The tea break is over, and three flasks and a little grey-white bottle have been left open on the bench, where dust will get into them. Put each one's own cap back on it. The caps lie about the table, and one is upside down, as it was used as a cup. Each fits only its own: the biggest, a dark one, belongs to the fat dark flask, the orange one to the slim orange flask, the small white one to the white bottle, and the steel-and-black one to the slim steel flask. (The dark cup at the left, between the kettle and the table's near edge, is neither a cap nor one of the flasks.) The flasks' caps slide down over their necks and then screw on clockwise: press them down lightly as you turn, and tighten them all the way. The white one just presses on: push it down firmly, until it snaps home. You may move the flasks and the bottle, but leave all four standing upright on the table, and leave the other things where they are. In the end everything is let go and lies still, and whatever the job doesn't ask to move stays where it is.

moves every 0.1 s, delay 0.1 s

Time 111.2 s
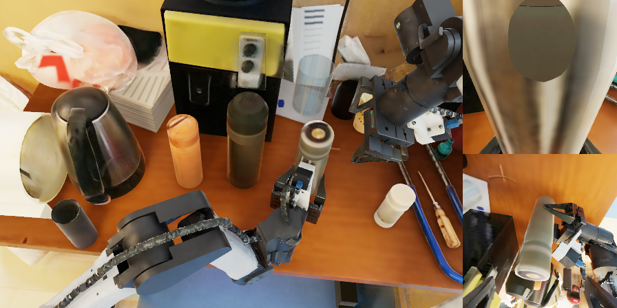C554 R553623346469592523489520403092 L545665356542497591591497458061

L496529501497499508490
L496529501497499508490
L496529501497499508490
L496527501498499507490
L496520501498499506490
L497508501499499503490
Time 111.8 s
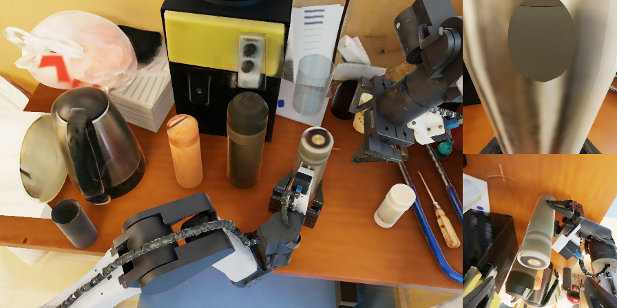C554 R553623346469592523489520403092 L545670356542500591591499458061

L498507501
L498507500
L499507500
L499506500
L499506500
L499506500
L499506499
L499506499
L499506500
L498506500
L499506500
L499506499
L499506500499500502533
L499506500499500502533
L499505500500500502528
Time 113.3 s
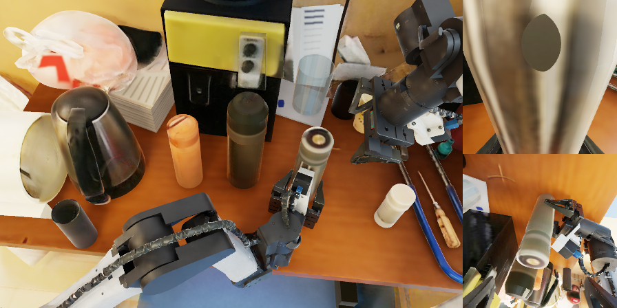C554 R553623346469592523489520403092 L545671356542501591591500458078

hold
hold
hold
L494495487
L489491475
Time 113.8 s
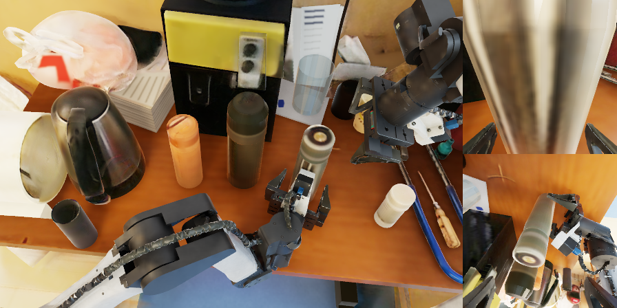C554 R553623346469592523489520403092 L544673356542502591591503458092

L483484465
L486466460501500495500
L490460467502500495500
L492456477503499493500
L495463490503499493500
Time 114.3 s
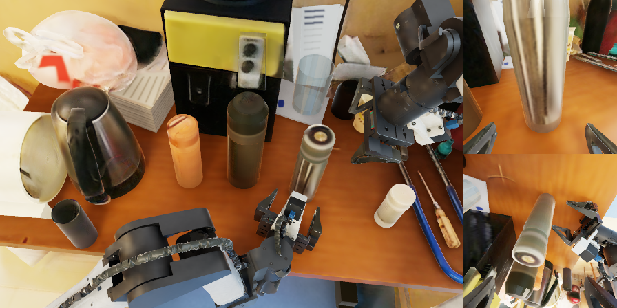C554 R553623346469592523489520403092 L538673343543506590590506457092

L496472496502499494500
L498478499501499495500
L499480499501500495500
L500479499501500495500
L500479499501500495500
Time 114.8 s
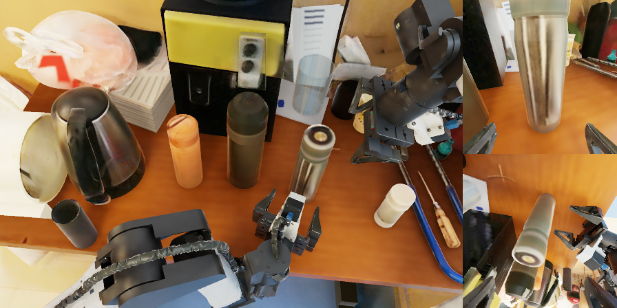C554 R553623346469592523489520403092 L537670341541504591591505458092

L501481499501500495500
L501488499501500497500
L501497499
L500502499
L500502499
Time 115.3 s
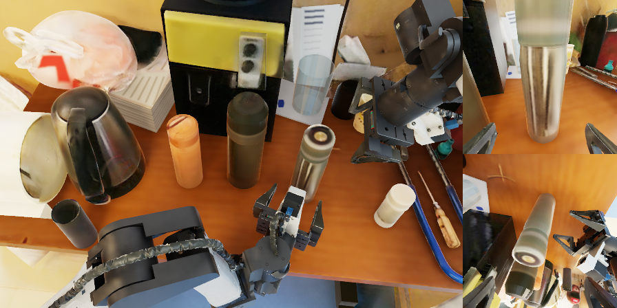C554 R553623346469592523489520403092 L537664342541501591591501459092

L500502499
hold
hold
hold
hold
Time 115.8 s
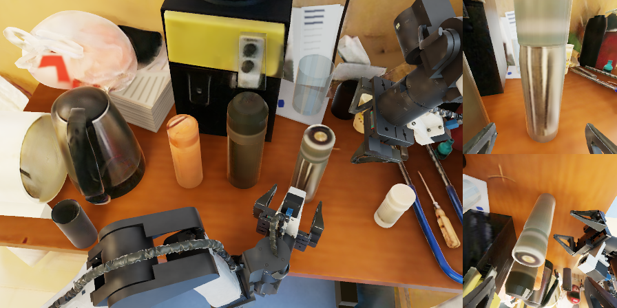C554 R553623346469592523489520403092 L537664341542501591591501458092

hold
hold
hold
L500502500
hold
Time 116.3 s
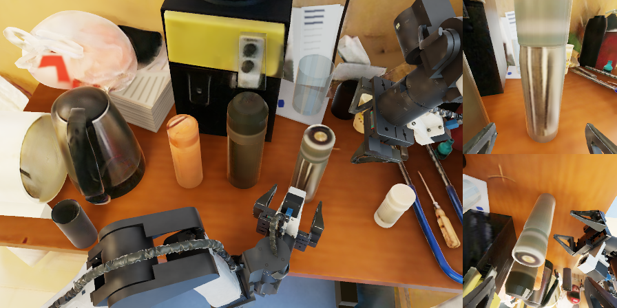C554 R553623346469592523489520403092 L537664341542501591591501458092

done
